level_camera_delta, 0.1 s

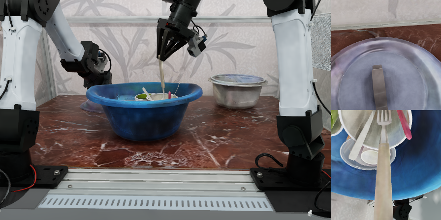R -8 56 661, -44 89 -10, 49 15 -86, 15. L -254 208 975, 11 49 86, 99 -1 -12, 48. Camera 303, 0 31 95, 100 0 0

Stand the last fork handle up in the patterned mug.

R499507504503499505485 L497507509501496500501
